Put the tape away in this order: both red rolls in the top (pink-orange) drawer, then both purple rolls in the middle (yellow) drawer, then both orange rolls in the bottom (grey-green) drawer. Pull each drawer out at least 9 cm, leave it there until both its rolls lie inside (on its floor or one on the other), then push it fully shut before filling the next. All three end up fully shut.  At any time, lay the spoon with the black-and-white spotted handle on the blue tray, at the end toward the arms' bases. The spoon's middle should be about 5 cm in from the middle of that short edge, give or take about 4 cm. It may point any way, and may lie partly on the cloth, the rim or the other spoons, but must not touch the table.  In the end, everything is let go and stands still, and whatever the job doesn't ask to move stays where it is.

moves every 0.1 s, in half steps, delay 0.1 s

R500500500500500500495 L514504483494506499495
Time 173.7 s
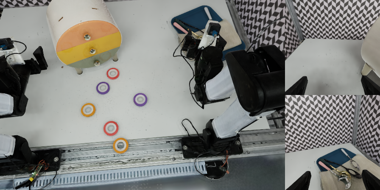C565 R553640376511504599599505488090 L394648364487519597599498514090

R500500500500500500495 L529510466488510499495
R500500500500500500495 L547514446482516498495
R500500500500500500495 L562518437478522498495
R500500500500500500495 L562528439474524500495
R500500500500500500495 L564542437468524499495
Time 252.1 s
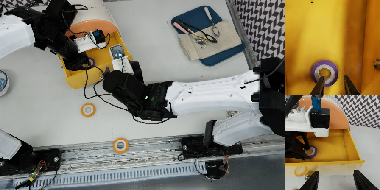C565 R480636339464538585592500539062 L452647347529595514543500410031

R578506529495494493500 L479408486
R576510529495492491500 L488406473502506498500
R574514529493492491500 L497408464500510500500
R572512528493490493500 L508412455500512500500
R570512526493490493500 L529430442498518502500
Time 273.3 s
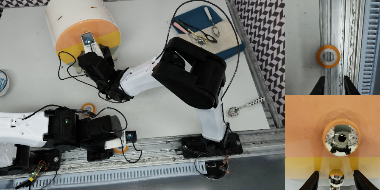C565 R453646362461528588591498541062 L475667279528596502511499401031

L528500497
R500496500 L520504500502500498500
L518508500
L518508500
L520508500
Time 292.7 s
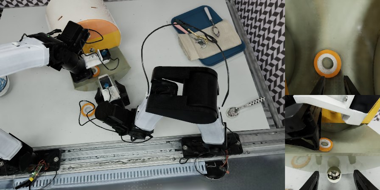C565 R466663334462530588591496541062 L448665348510595528541522412031

R531438487482500496500
R550468498483500490500 L495486491
R567492510483500484500 L489470483
R579490517483500484500 L484460476
R588478522485500489500 L481438470
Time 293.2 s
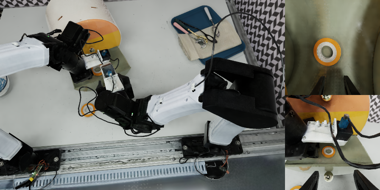C565 R472649334462536585591500541062 L447664347510596528541521411031

R587476520487498491500 L477426466
R583484515487496489500 L475426464
R577490513487496487500 L484426450498500496500
R571494510487494485500 L493424439497500494500
R568496508487494485500 L502426430495500491500
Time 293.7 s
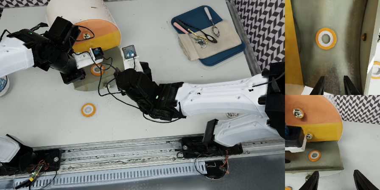C565 R486640340464540584592503538062 L444654341510595528541522412031

R556504503487494485500 L513450419491498489500
R544508498489492487500 L520478411487496487500
R535512495491492489500 L523500404485494487500
R525510494493494491500 L513508423485494491500
R517510491495496493500 L512524435487494491500
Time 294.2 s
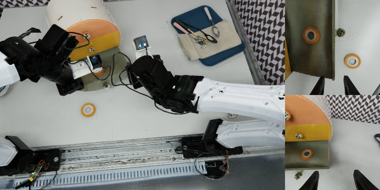C565 R495637343465545582592500539062 L448648326516596525542517411031

R511512491494496495500 L513538443491492489500
R511508491 L516554435491494489500
R509504493 L518536453495494488500
R510504495 L518530476495494484500
R510502495 L517528489496494482500
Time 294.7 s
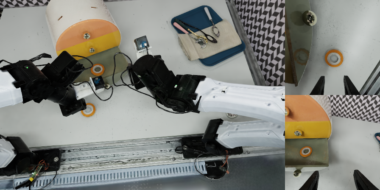C565 R496638343465548580591499541062 L448658314516597518544509411031

R510502495 L513534487494496481500
R509500495 L513530489493496483500
R509500495 L515522493495498484500
R509500495 L514510501497498486500
R510500495 L512508503499498488500
